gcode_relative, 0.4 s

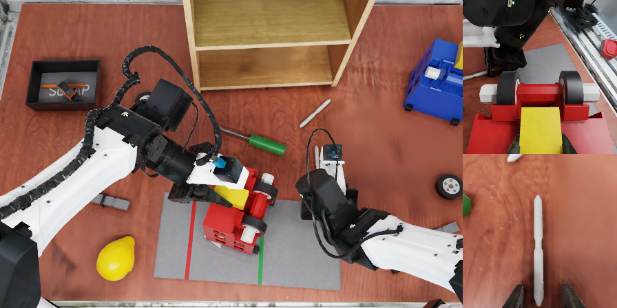R 289 -166 14, 65 -3 -76, -4 -100 2, 34. L 234 24 146, -27 -75 -61, -94 34 0, 30. Camera 22 22 855, 37 0 -93, 0 -100 0

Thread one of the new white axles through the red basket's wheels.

T1 G91 G1 X-0.7 Y0.0 Z0.4
T2 G91 G1 X0.0 Y0.0 Z0.0 A0.0 B0.0 C0.0 S0.0
